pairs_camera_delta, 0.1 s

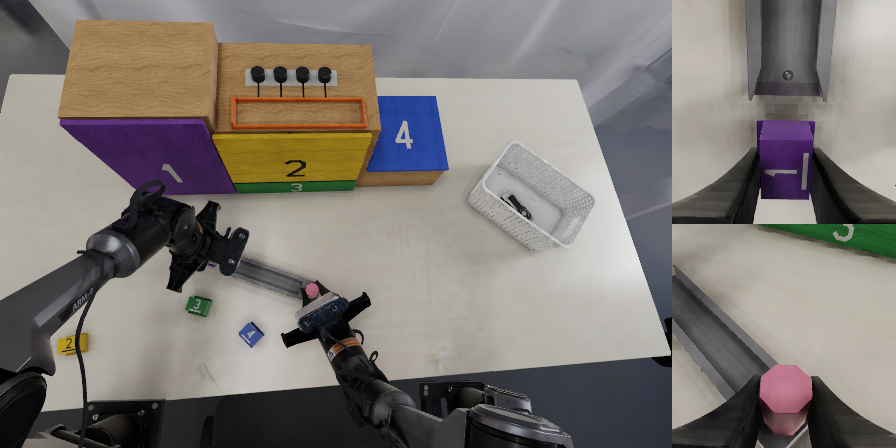R -45 129 658, -41 -54 73, 89 -40 20, 24. L -251 58 667, -10 29 95, -31 90 -30, 26. Camera 707, 9 -30 -95

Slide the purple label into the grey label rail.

R: position x=+1 y=+2 z=+2 rotation rx=-0.4 ry=+0.7 rz=-0.3 grip=-24 | L: position x=+6 y=+3 z=+1 rotation rx=-0.1 ry=+0.2 rz=-0.1 grip=-26
